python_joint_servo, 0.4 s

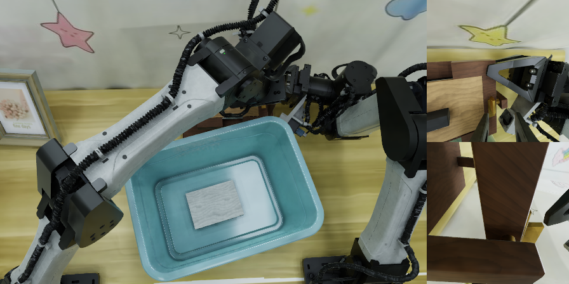R joints -1 129 50 82 -77 -92, 409 -154 103, 25 97 1, -10 1 99, 20. L joints -52 135 133 -58 0 -52, 357 -143 151, 31 -40 -86, -6 -91 40, 30. Camera 59 -5 726, 32 -5 -95, -6 -100 3
right.servo_j([-0.019, 2.256, 0.878, 1.440, -1.336, -1.613])
right.gripper.move(0.020)
left.servo_j([-0.899, 2.352, 2.317, -1.004, 0.007, -0.911])
left.gripper.move(0.030)

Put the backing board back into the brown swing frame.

right.servo_j([-0.019, 2.252, 0.873, 1.459, -1.335, -1.615])
right.gripper.move(0.010)
left.servo_j([-0.895, 2.369, 2.327, -1.005, 0.004, -0.932])
